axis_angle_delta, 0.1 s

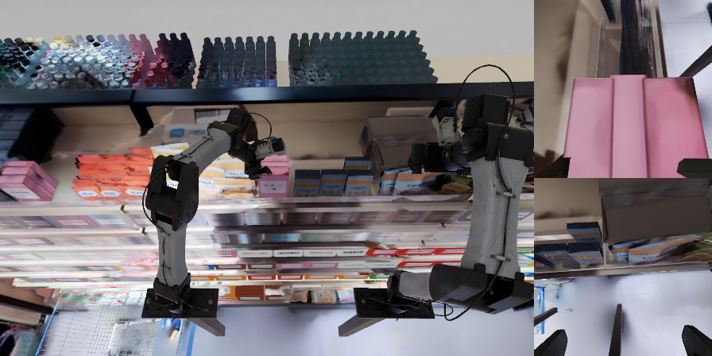R 267 -350 323, 46 -1 -89, -4 -100 -1, 92. L 392 39 125, 0 -68 -73, -100 0 1, 71. Camera -163 34 941, 53 2 -84, 0 -100 -2

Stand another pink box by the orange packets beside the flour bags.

right position: 0.0 0.0 0.0
left position: 0.0 0.0 -0.3; gripper: 6.9
